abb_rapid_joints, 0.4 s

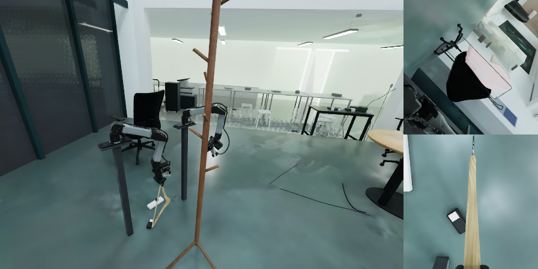R joints 70 199 92 29 -5 -24, 88 -19 423, -2 22 -98, 100 7 0, 12. L joints 32 166 71 -37 65 1, 270 298 703, 24 -92 -32, 71 -6 70, 59. Camera 1148 -680 1417, -63 67 -38, 71 70 5
T_ROB_R: MoveAbsJ [70.2,198.9,91.7,28.6,-5.1,-23.5], vmax, fine, tool0;
T_ROB_R: g_MoveTo 11.9;
T_ROB_L: MoveAbsJ [32.0,165.6,71.5,-36.7,64.7,1.2], vmax, fine, tool0;
T_ROB_L: g_MoveTo 59.4;

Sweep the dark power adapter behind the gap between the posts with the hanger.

T_ROB_R: MoveAbsJ [78.8,200.1,91.8,28.1,-4.6,-13.3], vmax, fine, tool0;
T_ROB_R: g_MoveTo 0.0;
T_ROB_L: g_MoveTo 60.3;
